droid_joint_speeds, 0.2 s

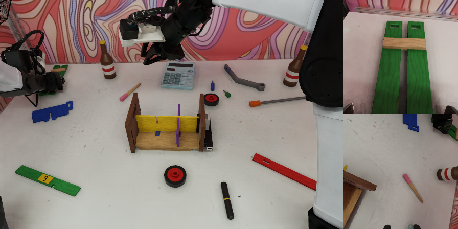R joints 34 113 110 -49 -26 -77, 383 38 220, 21 66 -72, 81 29 51, 19. L joints 15 133 80 23 7 5, 587 443 20, 86 10 -51, 12 -99 -1, 83. Camera -127 -34 495, 74 2 -68, 0 -100 -3

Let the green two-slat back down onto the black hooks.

[0.00, 0.00, 0.00, 0.00, 0.00, 0.00, 0.81, 0.00, 0.04, 0.06, -0.05, -0.02, 0.01, 0.12]
